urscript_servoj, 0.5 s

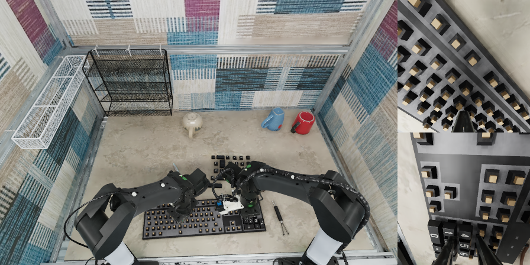R joints 44 99 62 -61 -4 -49, 179 -113 38, -17 -3 -99, 98 5 -17, 27. L joints -46 94 54 -51 0 -93, 182 120 29, -3 1 -100, 74 -68 -3, 0. Camera -117 55 899, 63 0 -78, -2 -100 -2
servoj([0.7620, 1.7340, 1.0831, -1.0563, -0.0778, -0.8633]) # right
rq_move(182) # right
servoj([-0.7942, 1.6412, 0.9425, -0.8957, -0.0051, -1.6212]) # left
rq_move(255) # left

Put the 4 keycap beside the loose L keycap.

servoj([0.7618, 1.7445, 1.0751, -1.0318, -0.0980, -0.8492]) # right
servoj([-0.7972, 1.6701, 0.9073, -0.8073, -0.0076, -1.6182]) # left
